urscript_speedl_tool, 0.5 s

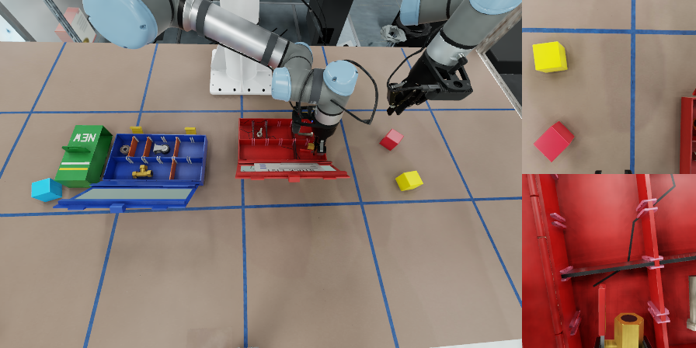R 228 657 408, 10 100 0, 10 -1 99, 37. L 418 486 439, 0 100 0, -100 0 -4, 24. Camera 704, 4 91 42, 100 -5 0

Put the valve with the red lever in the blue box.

speedl(in_tool([-0.004, 0.000, -0.035, 0.00, 0.00, 0.00]), a=5) # right
rq_move(254) # right
speedl(in_tool([0.000, 0.000, 0.000, 0.00, 0.00, 0.00]), a=5) # left
rq_move(187) # left
